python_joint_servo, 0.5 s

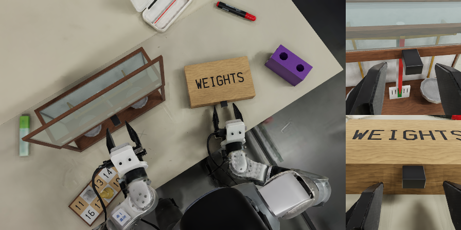R joints 11 -32 40 -14 21 -20 -61, 227 -198 24, 90 -39 -18, -39 -92 1, 49. L joints -35 41 -17 -52 -82 46 71, 306 74 198, 97 -17 -19, -17 -99 2, 40. Camera 151 26 952, 15 -10 -98, -54 -84 0
right.servo_j([0.190, -0.557, 0.703, -0.248, 0.361, -0.352, -1.069])
right.gripper.move(0.049)
left.servo_j([-0.603, 0.718, -0.302, -0.913, -1.426, 0.809, 1.231])
left.gripper.move(0.040)

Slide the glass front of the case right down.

right.servo_j([0.304, -0.645, 0.738, -0.599, 0.280, -0.177, -1.197])
right.gripper.move(0.050)
left.servo_j([-0.665, 0.564, -0.455, -0.804, -1.210, 0.796, 1.346])
left.gripper.move(0.000)
